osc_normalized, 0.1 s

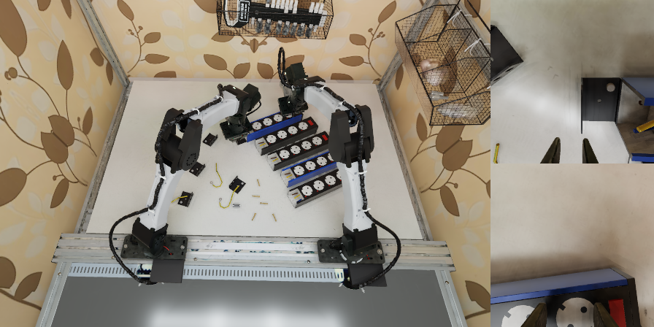R 533 -132 59, 39 13 -91, 31 -95 0, 40. L 402 69 48, 11 8 -99, 42 -91 -2, 20. Camera -184 17 884, 50 1 -87, 2 -100 0

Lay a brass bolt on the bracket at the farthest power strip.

[0.000, 0.000, 0.000, 0.000, 0.000, 0.000, 0.16, -0.082, -0.019, 0.002, -0.001, 0.007, -0.061, 0.56]
